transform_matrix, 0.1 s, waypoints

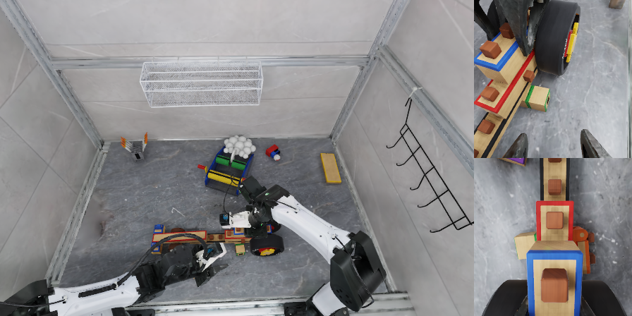R 240 -99 106, 1 24 -97, 100 -2 0, 31. L 152 -6 101, 32 -80 -51, -93 -37 -1, 45. Camera -67 -30 912, 61 -4 -79, -5 -100 2
right matrix: 0.023 1.000 0.006 0.240 0.970 -0.024 0.241 -0.099 0.241 0.001 -0.970 0.106; gripper: 0.031
left matrix: 0.182 -0.929 0.321 0.152 -0.471 -0.369 -0.801 -0.006 0.863 -0.006 -0.505 0.101; gripper: 0.045

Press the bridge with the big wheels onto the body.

right matrix: 0.044 0.997 -0.056 0.227 0.988 -0.035 0.153 -0.116 0.150 -0.062 -0.987 0.081; gripper: 0.000
left matrix: 0.184 -0.929 0.322 0.153 -0.474 -0.371 -0.799 -0.006 0.861 -0.006 -0.508 0.101; gripper: 0.046
